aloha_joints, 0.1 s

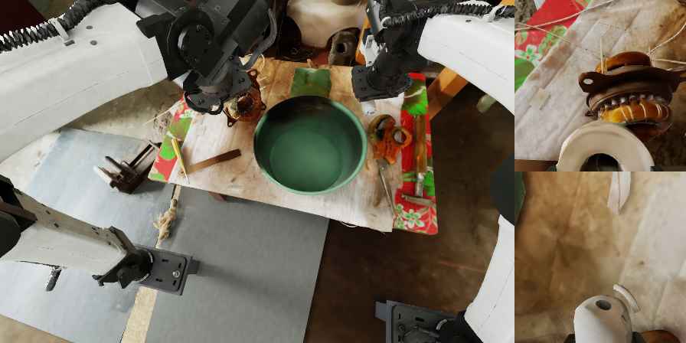R joints 23 129 110 -56 4 7, 465 -128 390, 26 3 -96, 26 -96 4, 31. L joints -32 97 85 -61 -27 -66, 356 175 497, 47 24 -85, 58 -80 10, 52. Camera 56 -1 877, 34 17 -92, 20 -97 -10
[-0.560, 1.699, 1.491, -1.057, -0.467, -1.144, 0.55, 0.396, 2.248, 1.921, -0.984, 0.077, 0.116, 0.33]

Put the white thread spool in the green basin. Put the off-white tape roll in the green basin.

[-0.671, 1.776, 1.582, -1.144, -0.530, -1.296, 0.11, 0.396, 2.197, 1.964, -1.035, 0.087, 0.058, 0.00]
